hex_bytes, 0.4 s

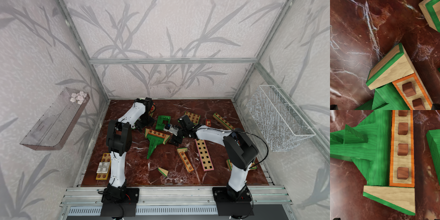R 33 817 441, -64 75 18, 29 1 96, 84. L -137 802 499, -3 100 -5, 75 5 66, 83. Camera 886, -1 77 64, 100 1 0

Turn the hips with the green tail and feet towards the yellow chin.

8028048018008008001C47AB83F83E79994D33219D
